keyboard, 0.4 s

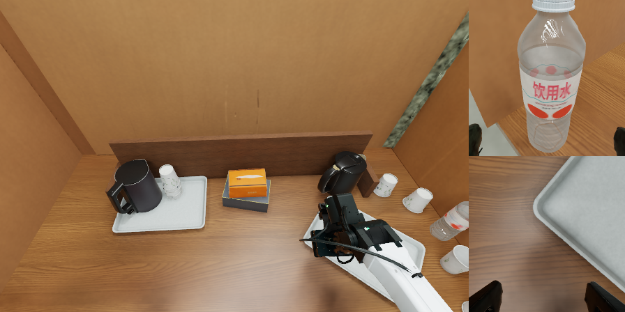R 253 667 268, 0 95 32, 100 -1 3, 54. L -624 680 8, -71 27 65, 67 -3 74, 87. Camera 820, -1 73 69, 100 2 0

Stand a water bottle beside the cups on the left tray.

R> x1 L> a9 f3 w8
